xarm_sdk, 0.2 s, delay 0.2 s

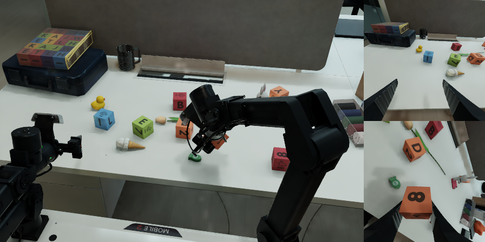R 323 -121 104, 64 5 -77, 65 -57 50, 47. L 238 300 106, 96 -1 -28, 0 -100 3, 88. Camera -461 -166 762, 78 14 -61, 17 -98 0
right.set_servo_cartesian([322.6, -121.1, 104.2, 146.9, -23.0, 63.4])
right.set_gripper_position(456)
left.set_servo_cartesian([238.1, 300.3, 106.4, 173.1, -73.4, 6.7])
left.set_gripper_position(850)

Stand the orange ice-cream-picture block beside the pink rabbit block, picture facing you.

right.set_servo_cartesian([330.3, -184.3, 101.5, 157.4, -59.2, 30.4])
right.set_gripper_position(273)
left.set_servo_cartesian([238.2, 300.4, 106.5, 173.1, -73.5, 6.7])
